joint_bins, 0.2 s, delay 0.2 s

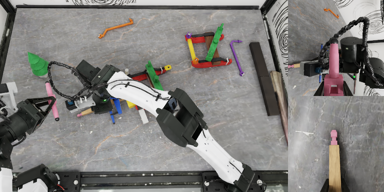R joints 55 146 125 -57 -17 -52, 266 168 15, -13 33 -94, 94 33 -1, 14. L joints 24 37 35 -43 49 -35, 222 264 211, 73 -50 -46, 18 -51 84, 24. Camera -7 5 853, 36 -2 -93, -1 -100 2

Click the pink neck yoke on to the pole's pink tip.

124 113 107 147 109 128 0 128 128 128 128 128 128 35
